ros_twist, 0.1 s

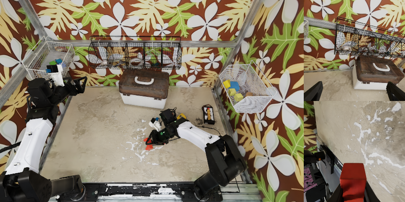R 218 -45 115, -14 72 -68, 21 -65 -73, 29. L 423 300 394, 94 -31 -15, -26 -93 26, 95. Camera -108 -60 898, 62 0 -78, 0 -100 0

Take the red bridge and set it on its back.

right_twist: {linear: {x: 0.019, y: 0.005, z: 0.020}, angular: {x: 0.22, y: 0.01, z: -0.05}}
right_gripper: {position: 0.000}
left_twist: {linear: {x: -0.054, y: -0.070, z: -0.085}, angular: {x: 0.00, y: -0.06, z: -0.35}}
left_gripper: {position: 0.096}
